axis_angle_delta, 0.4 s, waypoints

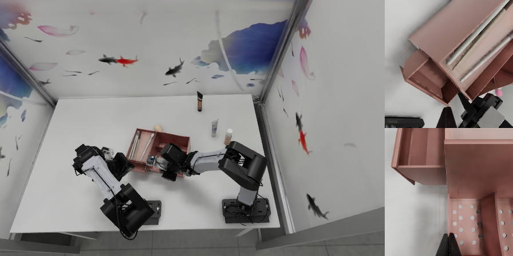R 163 135 39, 13 62 -77, 98 -20 0, 3. L 153 248 127, 35 -44 -83, 59 -58 56, 0. Camera -191 -20 990, 52 1 -85, -2 -100 -2

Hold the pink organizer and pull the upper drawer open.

right gripper: 0.0
left position: 1.7 1.7 -0.9; rotation: 0.74 0.10 0.66 6.1
